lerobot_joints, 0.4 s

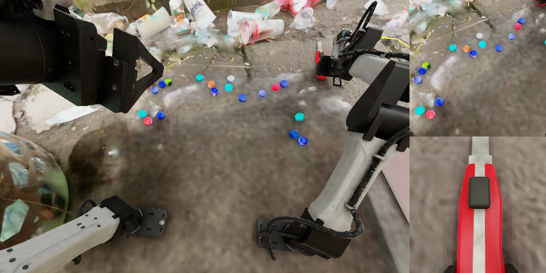R joints -19 148 115 -14 -10 -10, 621 -413 13, 70 -6 -71, -9 -100 0, 36. L joints -26 67 105 -81 0 0, 223 121 405, 66 -32 -68, -44 -90 0, 94. Camera 57 -2 557, 38 7 -92, 9 -100 -4
{"right_j1.pos": -19.0, "right_j2.pos": 147.9, "right_j3.pos": 115.2, "right_j4.pos": -13.9, "right_j5.pos": -10.1, "right_j6.pos": -9.8, "right_grip.pos": 38, "left_j1.pos": -26.1, "left_j2.pos": 66.6, "left_j3.pos": 105.0, "left_j4.pos": -81.0, "left_j5.pos": 0.0, "left_j6.pos": 0.3, "left_grip.pos": 100}

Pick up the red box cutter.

{"right_j1.pos": -19.2, "right_j2.pos": 144.4, "right_j3.pos": 112.7, "right_j4.pos": -16.1, "right_j5.pos": -9.9, "right_j6.pos": -9.6, "right_grip.pos": 0, "left_j1.pos": -26.1, "left_j2.pos": 66.2, "left_j3.pos": 105.6, "left_j4.pos": -80.6, "left_j5.pos": 0.1, "left_j6.pos": 0.2, "left_grip.pos": 100}
